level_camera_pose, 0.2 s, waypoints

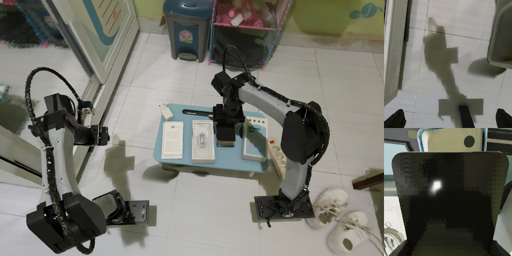R 137 758 445, -4 100 2, 100 4 -3, 77. L -349 679 333, -1 95 32, 100 0 3, 90. Camera 1061, 0 87 48, 100 0 0
R534689361496600502600504497077 L413670333499595532600500503090

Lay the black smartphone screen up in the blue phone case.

R537694362490599504599510506065 L413670333499595533600500503089
